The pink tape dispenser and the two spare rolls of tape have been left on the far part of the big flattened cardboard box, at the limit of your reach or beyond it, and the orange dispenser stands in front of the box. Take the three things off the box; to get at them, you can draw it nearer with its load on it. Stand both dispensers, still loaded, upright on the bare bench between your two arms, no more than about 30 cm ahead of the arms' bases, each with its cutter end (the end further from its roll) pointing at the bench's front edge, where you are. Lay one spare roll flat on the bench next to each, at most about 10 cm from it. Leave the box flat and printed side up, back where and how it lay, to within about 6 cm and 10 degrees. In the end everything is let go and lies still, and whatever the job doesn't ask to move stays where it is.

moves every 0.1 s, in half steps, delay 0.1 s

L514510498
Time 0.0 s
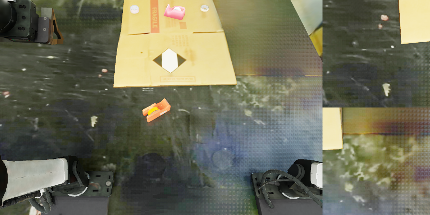C562 R606570331503586550600494504094 L430571333502589545600499497094

L528520495500502500500
L557542490496512501500
L574550485496520503500
L594562481495538505500
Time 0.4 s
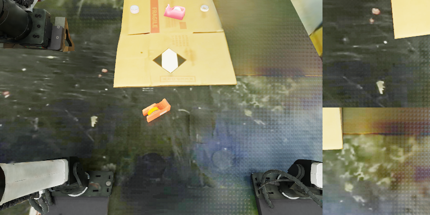C562 R606570331503586550600494504094 L437577332506591540600498491094

L604572481491550506500
L613580482489560508495
L617584483488568510495
L617586485488572512495
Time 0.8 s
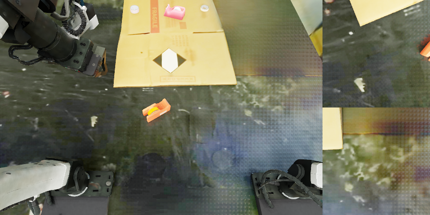C562 R606570331503586550600494504094 L455590327514595529593497464091

L618594487486572515500
L614594488489570516500
L610592488491568518500
L594578491497552515500
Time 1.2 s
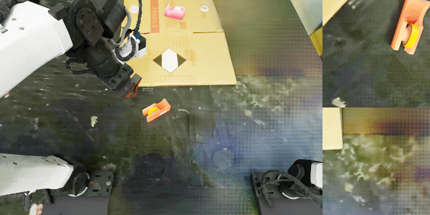C562 R606570331503586550600494504094 L476605324516598514573498432088

L582570493498540513500
L558554496501522508500
L542542498501512506500
L520528498501506504500
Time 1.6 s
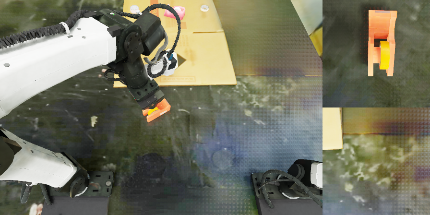C562 R606570331503586550600494504094 L490615322514599509557499418088

L506516499
L498512498
L495512495
L493512495
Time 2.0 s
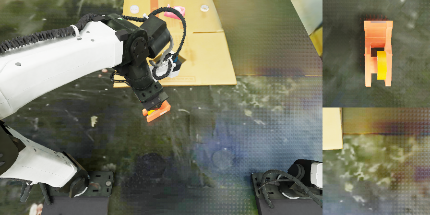C562 R606570331503586550600494504094 L492616323515598510555500417088

L493512493497500507500
L495510493
L495508495
L497504494
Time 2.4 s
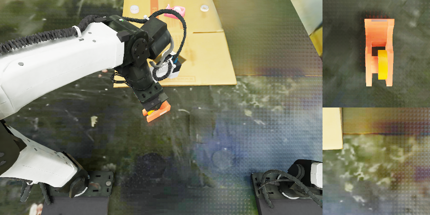C562 R606570331503586550600494504094 L492617322513599509555501417088

L495502497
L497500496
L497500496
hold
L504514501
L509528503
L514552508
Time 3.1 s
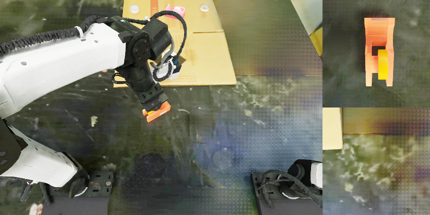C562 R606570331503586550600494504094 L491618322512599509555500417088

L521566515
L524560522505500495500
L525550524509500492500
L525548524511500492500
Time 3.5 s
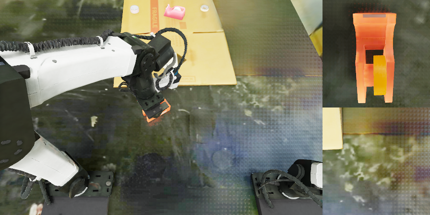C562 R606570331503586550600494504094 L492629321509600505555499417088

L524554522509500492500
L522550520507500493495
L520542519507500493495
L520532519509500492492
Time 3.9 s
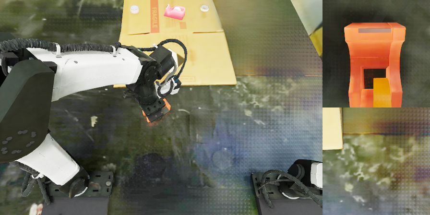C562 R606570331503586550600494504094 L493638322509599505555499417085

L517530515509500492492
L515520514507500493492
L512510512505500495492
L513500514505500495492
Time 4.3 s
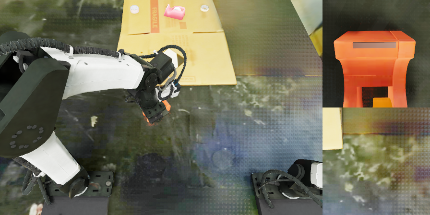C562 R606570331503586550600494504094 L494643322510599506555500417073

L512498512505500495492
L510498510505500495492
L510496510505500495492
L508498509504500497492
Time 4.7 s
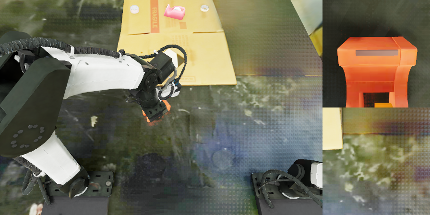C562 R606570331503586550600494504094 L494643323511599508555500417061

L505498505502500498492
L503498504502500498492
L502498502500500500492
L500500500500500500492
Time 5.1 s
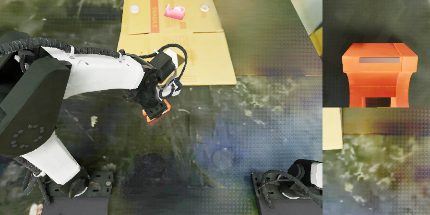C562 R606570331503586550600494504094 L495643324512599509555501417050

L500500500500500500492
L500500500500500500492
L500500500500500500492
L500500500500500500492
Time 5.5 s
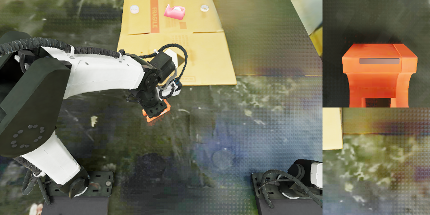C562 R606570331503586550600494504094 L495643324512599509555501417039

L500500500500500500492
L500500500500500500495
L500500500500500500495
L500504500500500500506
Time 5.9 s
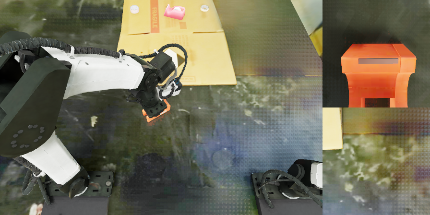C562 R606570331503586550600494504094 L495643324512599509555501417037

L500510500
L500510500
L500510500
L500510500
L500510500
L500510500
L500510500
L500510498
L500510500
L500494500
L500478500
L500440498500508500500
L500404498500514500500
L512374488500546498500
L522358474503574495500
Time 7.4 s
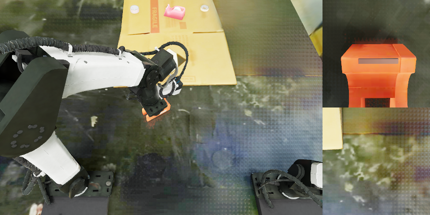C562 R606570331503586550600494504094 L495639324511599508553501415038

L537382434501602496500
L550414395498620498500
L559444367494630499500
L565456364493634497500
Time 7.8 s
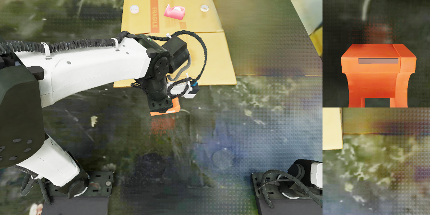C562 R606570331503586550600494504094 L503627317513599505510503401038

L570456369493632495500
L573460375495632493500
L573470373493630497500
L568480370492630499500
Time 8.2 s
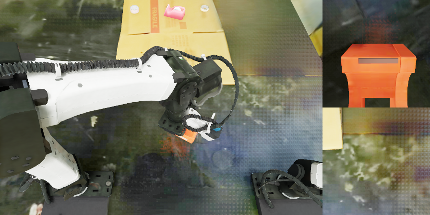C562 R606570331503586550600494504094 L516624297513599496446504416038

L558492382490628502500
L548502394490626502500
L527526422491608504500
L512546443491594504500
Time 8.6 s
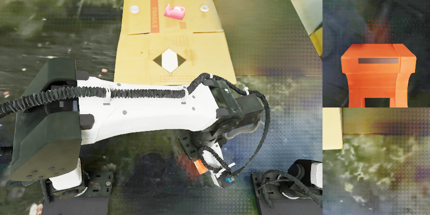C562 R606570331503586550600494504094 L528627280507599490407503464038

L500552467490564502500
L499550482491542497500
L498544486491526497500
L496538487492516499500
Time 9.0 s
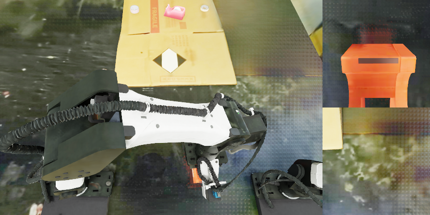C562 R606570331503586550600494504094 L529637276501599488400500493038

L498532488492510499500
L496528487492508499500
L494516487492506499500
L494506487492506499500
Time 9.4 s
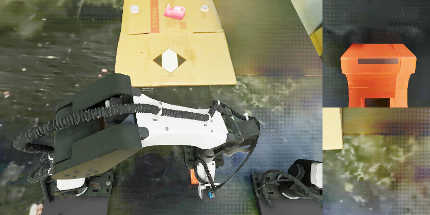C562 R606570331503586550600494504094 L530643276501599488400501497038

L492504487492504501500
L492504487492504501500
L492504487492504501500
L492504487492504501500
L492504487492504501500
L492504487492504503500
L492500489492504503536
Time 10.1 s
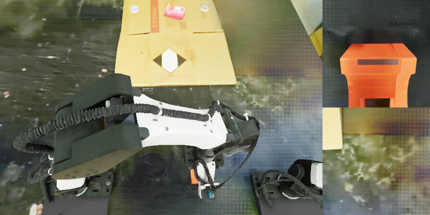C562 R606570331503586550600494504094 L530643276502599487400501497038

L494494491492504501536
L492476491492504503521
L490458492492504503500
R497506507 L489418494491504504500
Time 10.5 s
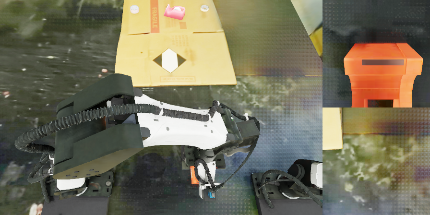C562 R606570331503586550600494504094 L531643276502599488400502497073

R494510513 L489380496492504503500
R490520526 L476366514491496504500
R487528539 L456366528489486504500
R480540557503502504500 L422394565485464509500
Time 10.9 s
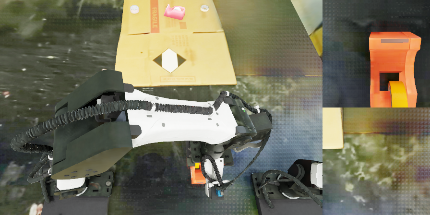C562 R605572332503587550600494505094 L533633277503599488400502497073

R478548571503504506500 L403420595481446509500
R474554584505504507492 L394442609477422508495
R472556592508504509492 L393454605473406507495
R470556595510504512491 L395462592469396506494
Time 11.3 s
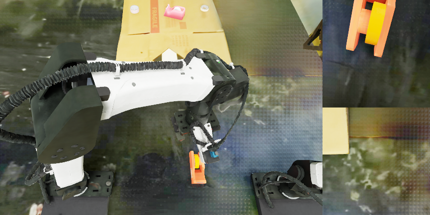C562 R601581340499588548600498506089 L522626297505599485406500467070

R469554597513504514495 L403464584468392502500
R467554597513504516492 L411464581469388495495
R461554599513502518494 L415462582468386492500
R455554600512502520491 L422460585471386487495
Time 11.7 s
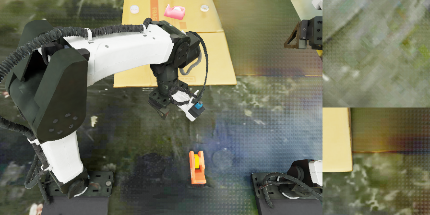C562 R598591352497587548600501504078 L507626317513597480439492422064

R453554598512500522494 L431460592476384482500
R451554598512500522492 L436462597480384477495
R450556596510500523494 L441464600481384475500
R450556596510500523491 L442464604485384472495
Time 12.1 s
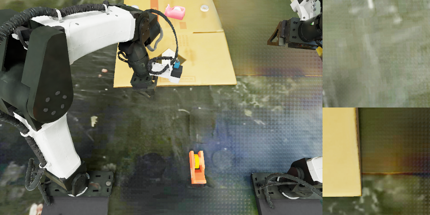C562 R593601365491586550600508504068 L493625335529595484493486401058

R448556595510498523494 L442466608486384470500
R448550597512498524492 L443470612490384469500
R449544599514498524494 L444472616494382467500
R447538603514498524492 L442474620498382468495
